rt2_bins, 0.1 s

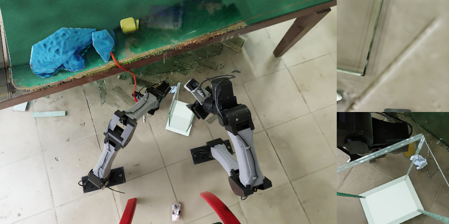R 210 -207 370, 52 37 -77, 57 -82 -1, 65. L 325 -24 26, 14 21 -97, 75 -66 -3, 44. Camera -1 -48 1160, 23 -6 -97, -24 -97 0

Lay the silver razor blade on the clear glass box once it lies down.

0 124 136 126 130 125 141 100 128 128 125 129 128 128 137
